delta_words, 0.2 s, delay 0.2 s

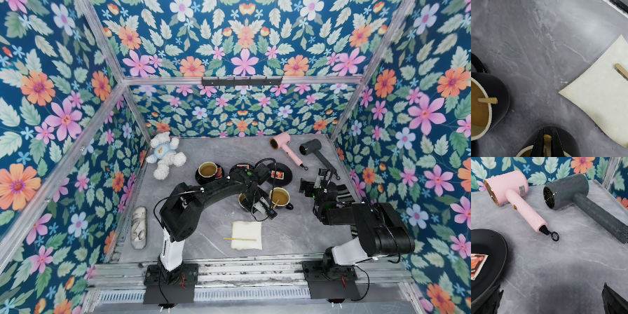R 379 796 503, 8 41 91, 99 3 -10, 96. L 109 777 349, 36 93 -12, -74 20 -64, 6. Camera 876, 0 77 64, 100 0 0

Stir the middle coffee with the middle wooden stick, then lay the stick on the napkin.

R right 0 L right 9 up 39 away 10 tipnear 16 ccw 10 tipright 13 close 6
